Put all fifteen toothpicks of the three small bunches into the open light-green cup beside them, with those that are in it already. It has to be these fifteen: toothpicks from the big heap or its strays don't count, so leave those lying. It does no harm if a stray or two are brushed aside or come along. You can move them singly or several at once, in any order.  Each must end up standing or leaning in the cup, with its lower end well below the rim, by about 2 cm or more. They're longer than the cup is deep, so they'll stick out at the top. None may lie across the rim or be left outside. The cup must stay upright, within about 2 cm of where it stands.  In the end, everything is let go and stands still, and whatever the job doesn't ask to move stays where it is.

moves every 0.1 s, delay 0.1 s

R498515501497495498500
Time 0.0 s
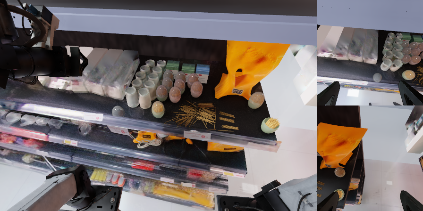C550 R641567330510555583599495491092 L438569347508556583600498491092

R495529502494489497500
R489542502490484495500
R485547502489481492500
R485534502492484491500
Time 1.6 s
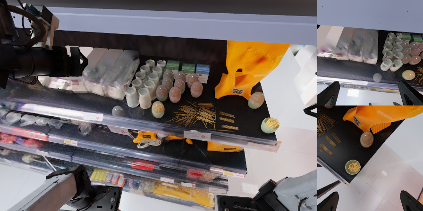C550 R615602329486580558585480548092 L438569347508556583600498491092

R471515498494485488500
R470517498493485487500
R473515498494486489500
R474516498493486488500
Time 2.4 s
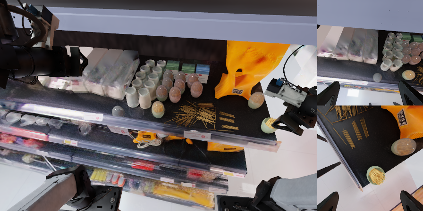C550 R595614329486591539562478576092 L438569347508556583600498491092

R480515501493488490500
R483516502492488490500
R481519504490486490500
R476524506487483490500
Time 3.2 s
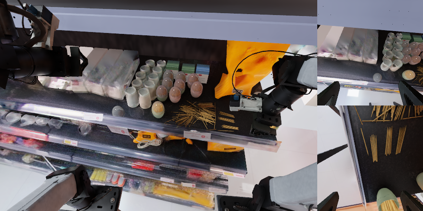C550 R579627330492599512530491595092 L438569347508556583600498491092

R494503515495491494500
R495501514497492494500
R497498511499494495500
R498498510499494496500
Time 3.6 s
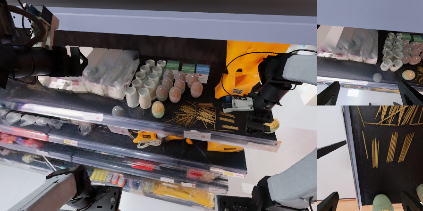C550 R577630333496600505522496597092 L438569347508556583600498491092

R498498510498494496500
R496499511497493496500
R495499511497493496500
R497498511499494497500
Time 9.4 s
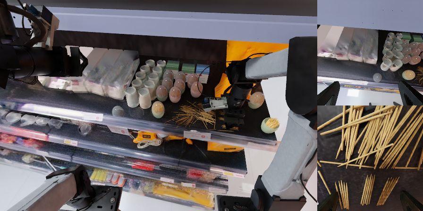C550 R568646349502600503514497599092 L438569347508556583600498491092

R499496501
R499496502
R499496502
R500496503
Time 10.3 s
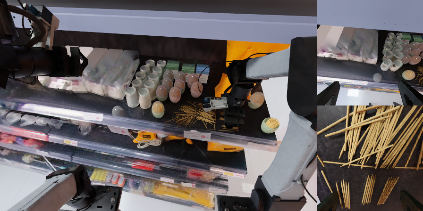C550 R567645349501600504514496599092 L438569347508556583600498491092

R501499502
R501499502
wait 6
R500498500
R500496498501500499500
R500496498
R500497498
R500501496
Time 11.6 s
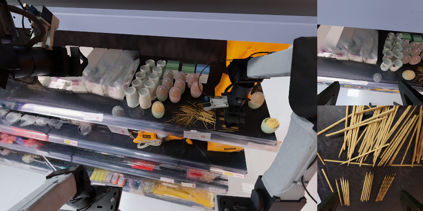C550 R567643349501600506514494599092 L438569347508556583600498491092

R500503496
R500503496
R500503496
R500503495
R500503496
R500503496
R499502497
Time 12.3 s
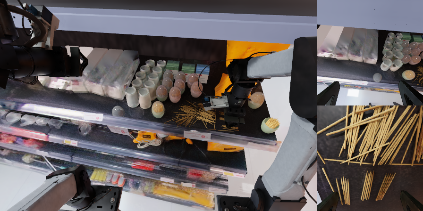C550 R568643349501600505514495599092 L438569347508556583600498491092

R499501498
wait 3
R500503497499499501500
R500505495498499501500
R500505496
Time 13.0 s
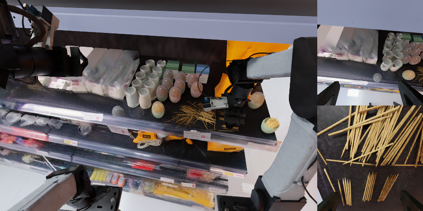C550 R568644348502600504514496599092 L438569347508556583600498491092

R500505497498500501500
R500507497497500501500
R500509496496500501500
R500510496496500501500
R500510496496499501500
R500510496496499501500
R500510496496500501500
R500510496496500501500
R500510496496500501500
R500508497497500501500
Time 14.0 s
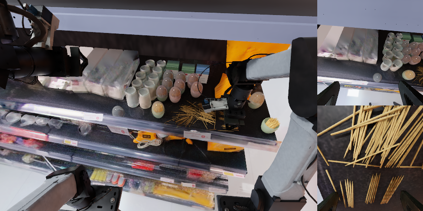C550 R568645347502600502514497599092 L438569347508556583600498491092

R500505499
R500505499
R499505499
R499503499
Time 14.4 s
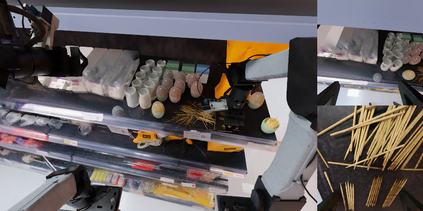C550 R567646347501600501514499599092 L438569347508556583600498491092

R499503499
R499503499
R499503499
R500503499
R500503499
R499503499
R499503499
R499503499
R499503499
R499503500
R499503501
R499503501500499500460
R499503501500499500460
R500503500500500500460
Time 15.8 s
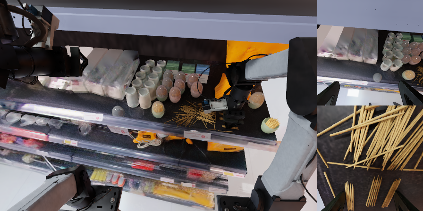C550 R567646347501600501514499599063 L438569347508556583600498491092

R500503499500500500471
R500503498499500500482
R501503497499500500495
R501503498
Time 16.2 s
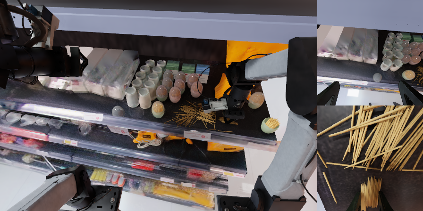C550 R567646347501600501514499599027 L438569347508556583600498491092

R500503498
R500503497
R500503497
R501503497
R501503497
R500503497
R500503497
R500503497
R500503497
R501503497
R500503497
R500503497
R500503497
R501503497
R501503497
R501494497
R501484497500500501500
R504475498504503504500
R508466501510506507500
R513457505517510511500
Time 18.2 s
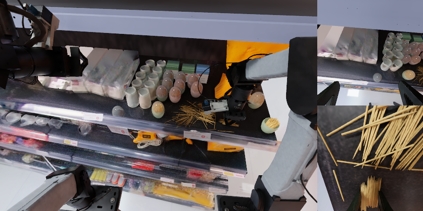C550 R568645345499600498515502599026 L438569347508556583600498491092

R514452503519511513500
R513455501520511515500
R512458500520511516500
R512461501520511516500
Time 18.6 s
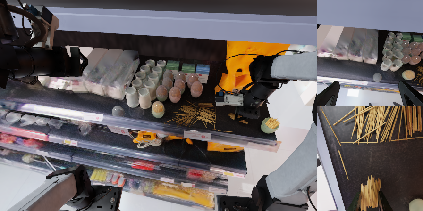C550 R574635343487598512530492595026 L438569347508556583600498491092

R512461502521510516500
R512463502521510516500
R512464501521510516500
R513465502522510516500
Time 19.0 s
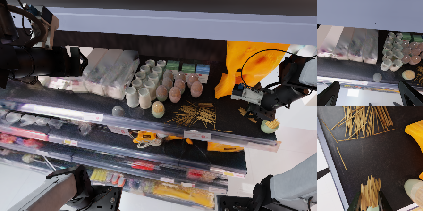C550 R580628342475592530546484587026 L438569347508556583600498491092

R513466501522510515500
R514468501522509515500
R514469501522509515500
R515471501522509515500
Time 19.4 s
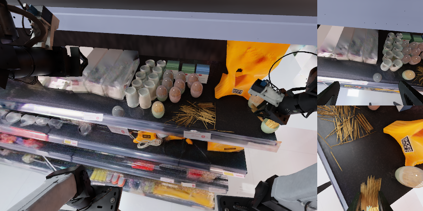C550 R587623341467581549562479576026 L438569347508556583600498491092

R516472500522509515500
R517473500522510514500
R517476499522510514500
R509479500516506511500
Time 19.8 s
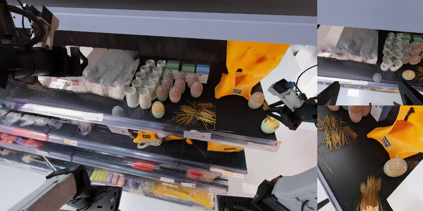C550 R594620340464565567574476563026 L438569347508556583600498491092

R507482500514505511500
R509486501513505509500
R510491499512505510500
R506491499509504508500
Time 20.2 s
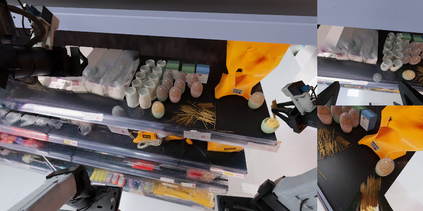C550 R599618339464552577581476554026 L438569347508556583600498491092

R505491500508503507500
R505492500507503505500
R506494499507503505500
R506495499506503505500
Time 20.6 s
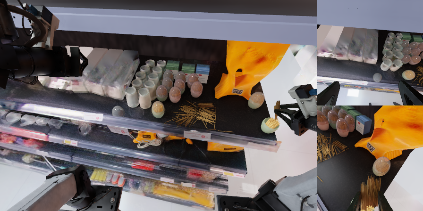C550 R601618339464545581584479549026 L438569347508556583600498491092

R506495499506502505500
R503494500505501503500
R501492500504501501500
R500491501504501500500
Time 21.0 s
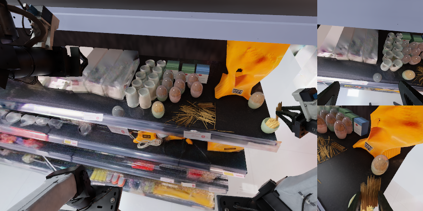C550 R603620339464542583586481547026 L438569347508556583600498491092

R501490500503501500500
R501490500503500500500
R501490500503500500500
R501490501
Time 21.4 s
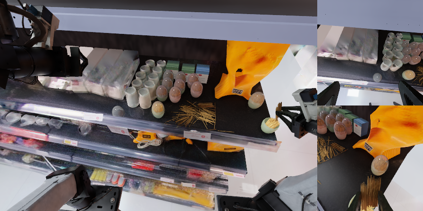C550 R603620339464541584587481546026 L438569347508556583600498491092

R501491501
R501492501
R501494501
R502496501
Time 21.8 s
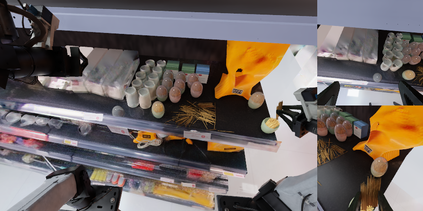C550 R602618339464539585587481546026 L438569347508556583600498491092

R502498501
R502498501
R502498501
R502498501
R502498501
R502498501
hold
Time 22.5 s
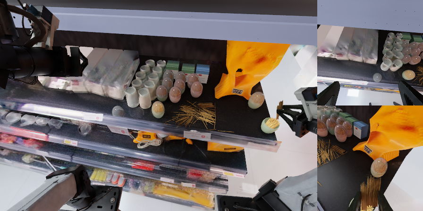C550 R602618339464539585587481546026 L438569347508556583600498491092

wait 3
R500508500498500502500
R499515499497500504500
R498523499495500507500
R498529498493500510500
R498525498494500508500
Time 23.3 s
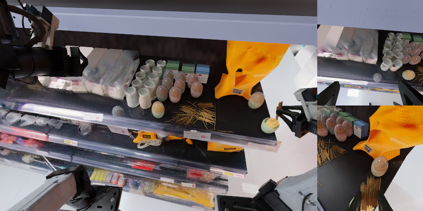C550 R603620339463539584587484546026 L438569347508556583600498491092

R498521498495500507500
R498519499496500506500
R497520498496500506500
R496519498496500506500
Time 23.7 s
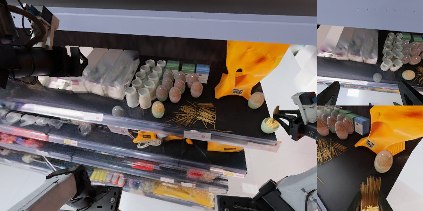C550 R602625338460540582588491547026 L438569347508556583600498491092

R496518498496500506500
R496518498496500506500
R496518498496500506500
R496517498496500505500
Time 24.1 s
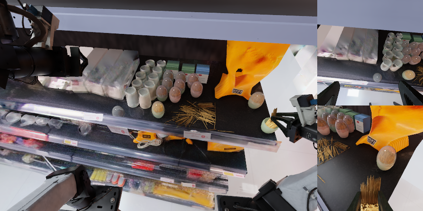C550 R602628338459541581588496547026 L438569347508556583600498491092

R497514498497500504500
R497511498497500503500
R497510499498500503500
R498510499498500503500
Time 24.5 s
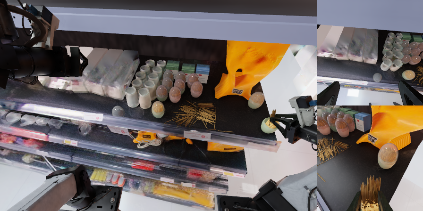C550 R601629338458541581588498547026 L438569347508556583600498491092

R497510499498500503500
R498510499498500503500
R498507499
R498504499
R498502499
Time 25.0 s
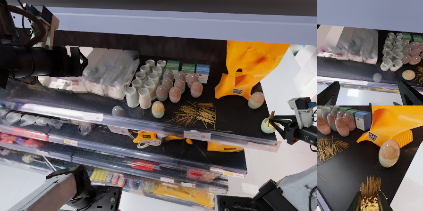C550 R601631338457541580588501547026 L438569347508556583600498491092

R499502499
R498502499
R498502499
R498501499
R498501499
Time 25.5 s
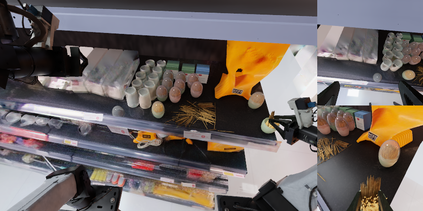C550 R601631338457541580588501547026 L438569347508556583600498491092

R498501499
R498501499
R498501499
R499501499
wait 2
R499501499500500500511
R499501499500500500511
R499500500500500500507
hold
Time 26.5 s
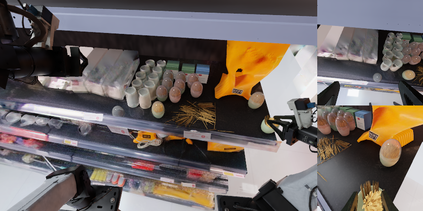C550 R601632337457541580588501547036 L438569347508556583600498491092

hold
hold
R502494497
R504489494
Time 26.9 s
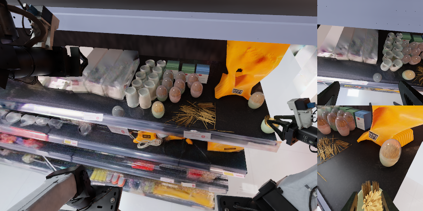C550 R601632337457541580588502547037 L438569347508556583600498491092

R508478490
R515467489503499494500
R521457490506499490500
R523454489508498487500
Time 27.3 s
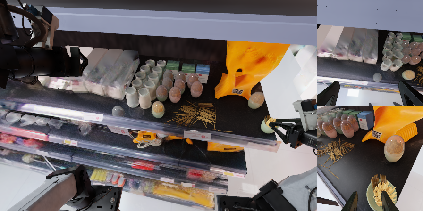C550 R600628332454542578588513545037 L438569347508556583600498491092

R518467494508498487500
R514479500508497487500
R508486503506497490500
R507487503504498493500
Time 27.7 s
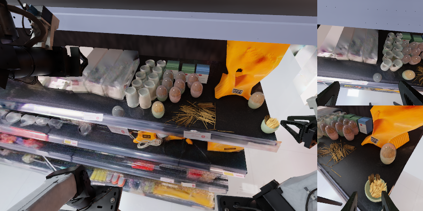C550 R603621329456542579589507546037 L438569347508556583600498491092

R508488503504499494500
R507489503503500494500
R506491503503500496500
R504493502502500497500
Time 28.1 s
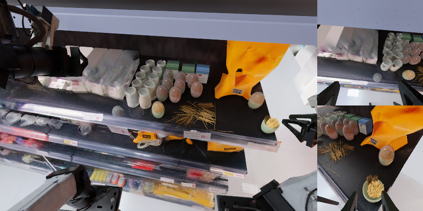C550 R604619330456542580588503547037 L438569347508556583600498491092

R503496501
hold
hold
hold
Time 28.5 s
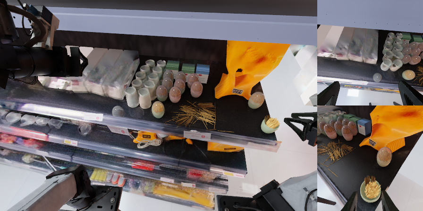C550 R605618330457542580588500547037 L438569347508556583600498491092

hold
hold
hold
hold
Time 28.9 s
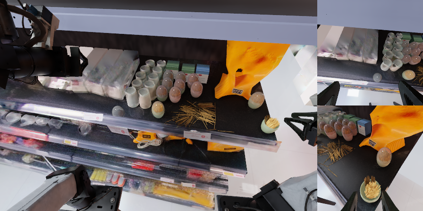C550 R605618330457542580588500547037 L438569347508556583600498491092

hold
hold
hold
hold
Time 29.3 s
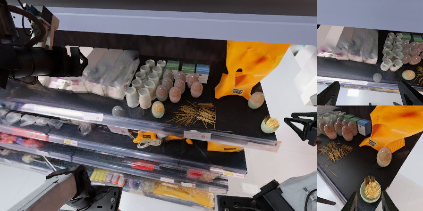C550 R605618330457542580588500547037 L438569347508556583600498491092

hold
hold
hold
hold
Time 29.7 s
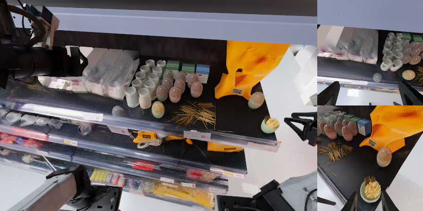C550 R605618330457542580588500547037 L438569347508556583600498491092

done
